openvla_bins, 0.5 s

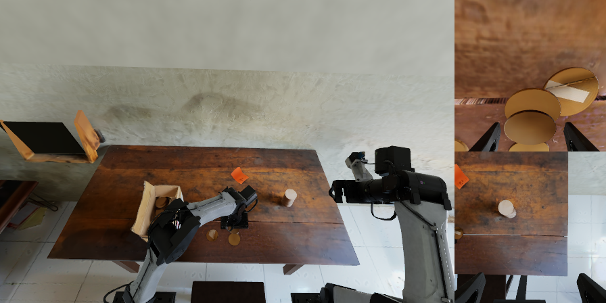R 386 135 634, -3 26 97, 100 2 2, 95. L 32 325 851, 5 66 75, 100 -4 -3, 66. Camera 867, 3 -67 -74

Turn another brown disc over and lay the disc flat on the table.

126 128 128 130 124 128 220 127 128 128 128 128 129 114
